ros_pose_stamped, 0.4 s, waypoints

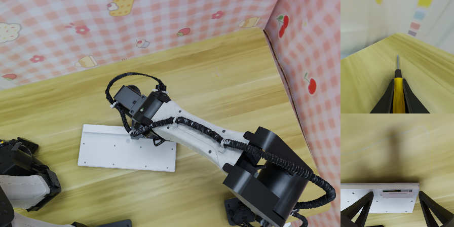R 255 11 34, 0 0 -100, -25 -97 0, 94. L 304 465 13, 58 69 -43, 77 -64 0, 17. Camera 141 0 758, 22 -4 -98, -19 -98 0
right_pose: {position: {x: 0.2555, y: 0.0106, z: 0.0340}, orientation: {x: 0.992, y: -0.127, z: 0.002, w: 0.002}}
right_gripper: {position: 0.0936}
left_pose: {position: {x: 0.3039, y: 0.4648, z: 0.0127}, orientation: {x: -0.765, y: -0.359, z: -0.485, w: 0.227}}
left_gripper: {position: 0.0169}

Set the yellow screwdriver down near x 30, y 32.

right_pose: {position: {x: 0.2530, y: 0.0082, z: 0.0336}, orientation: {x: 0.993, y: -0.122, z: 0.003, w: -0.001}}
right_gripper: {position: 0.0940}
left_pose: {position: {x: 0.3027, y: 0.4637, z: 0.0101}, orientation: {x: -0.769, y: -0.359, z: -0.480, w: 0.223}}
left_gripper: {position: 0.0000}
